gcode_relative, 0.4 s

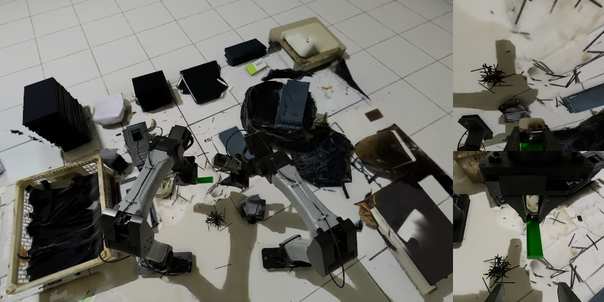R 244 1 232, 8 76 -64, 100 -9 1, 49. L 259 108 179, -2 -25 -97, 100 -10 0, 22. Camera -92 -11 987, 50 0 -87, -4 -100 -2

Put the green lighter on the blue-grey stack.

T1 G91 G1 X0.0 Y0.0 Z0.0 A0.0 B0.0 C0.0 S49.4
T2 G91 G1 X0.9 Y-0.2 Z-0.4 A0.0 B0.0 C0.0 S15.5
